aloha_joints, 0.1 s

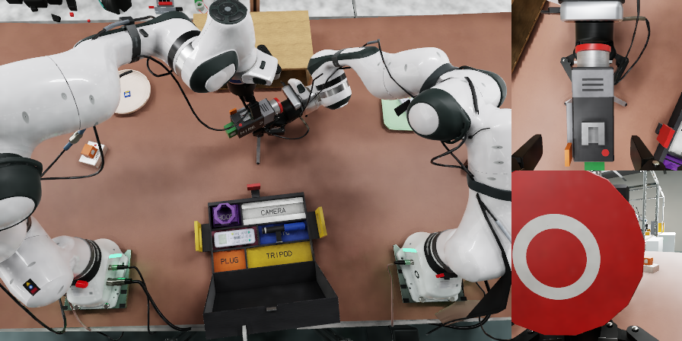R joints 18 54 14 -95 81 102 -147, 417 18 111, -46 88 -7, 88 47 0, 27. L joints -47 14 -4 -104 0 122 11, 412 38 270, 4 -7 -100, -89 -46 0, 90. Camera -57 17 1048, 33 0 -94, -2 -100 0
[-0.815, 0.236, -0.075, -1.819, 0.009, 2.125, 0.197, 1.00, 0.313, 0.936, 0.236, -1.652, 1.407, 1.775, -2.564, 0.30]

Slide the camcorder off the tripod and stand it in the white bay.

[-0.818, 0.254, -0.074, -1.821, 0.013, 2.144, 0.188, 1.00, 0.312, 0.938, 0.236, -1.650, 1.407, 1.773, -2.564, 0.00]
